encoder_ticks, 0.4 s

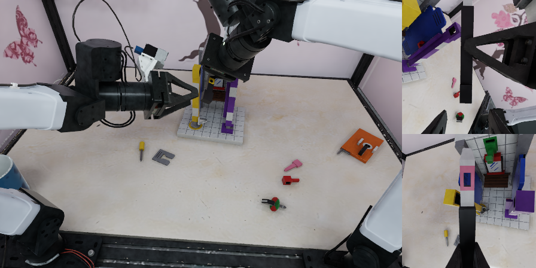R joints 47 94 89 -44 13 48, 329 -5 243, 59 32 -74, 3 -93 -38, 14. L joints -27 66 32 18 39 -48, 259 47 220, 38 -90 -22, -43 -38 82, 47. Camera -193 5 543, 72 2 -69, 5 -100 3
2582,3118,3059,1546,2194,2595,14,1737,2800,2418,2256,2488,1504,47

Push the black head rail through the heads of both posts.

2582,3118,3059,1550,2194,2595,0,1728,2828,2432,2274,2487,1517,47
